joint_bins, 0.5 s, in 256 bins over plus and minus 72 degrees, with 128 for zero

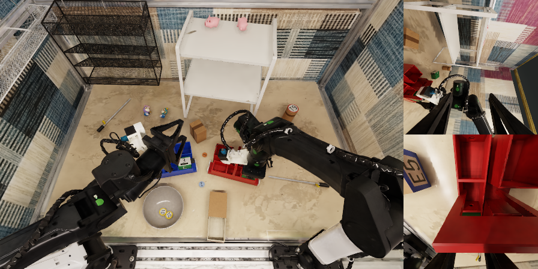R joints 30 97 67 -60 0 -46, 257 -160 76, -1 0 -100, 97 -26 -1, 42. L joints -49 57 35 19 -14 -95, 273 60 301, 82 -57 -6, 10 3 99, 59. Camera -2 0 744, 52 1 -86, 0 -100 -1

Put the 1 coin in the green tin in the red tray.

131 137 159 108 127 133 112 128 128 128 128 128 128 162
